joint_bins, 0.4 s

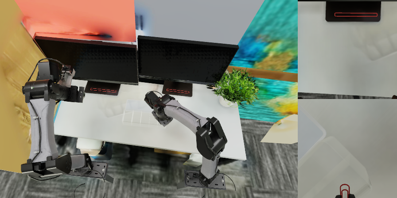R joints 45 110 88 -65 13 91, 283 -72 83, 17 -12 -98, -71 -70 -3, 8. L joints 13 76 99 -84 6 12, 274 359 305, 48 2 -88, 0 -100 -2, 91. Camera -107 -3 966, 51 2 -86, 8 -100 2

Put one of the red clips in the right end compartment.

128 130 127 129 128 128 65 128 128 128 128 128 128 254
